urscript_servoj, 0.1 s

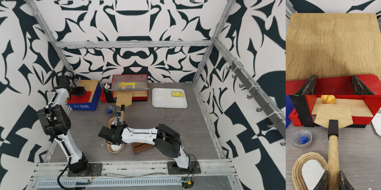R joints 73 116 87 -37 54 58, 261 88 128, 85 0 -53, 2 -100 4, 19. L joints 18 117 101 -34 14 16, 529 435 147, 65 -4 -76, -6 -100 0, 59. Camera -120 -47 884, 63 -1 -78, -2 -100 0
servoj([1.2760, 2.0163, 1.5235, -0.6389, 0.9508, 1.0189]) # right
rq_move(203) # right
servoj([0.3164, 2.0462, 1.7546, -0.5955, 0.2416, 0.2828]) # left
rq_move(92) # left

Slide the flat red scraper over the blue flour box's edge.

servoj([1.2682, 2.0160, 1.5249, -0.6181, 0.9030, 1.0097]) # right
rq_move(255) # right
servoj([0.3351, 1.9773, 1.6568, -0.6204, 0.2334, 0.3038]) # left
rq_move(89) # left
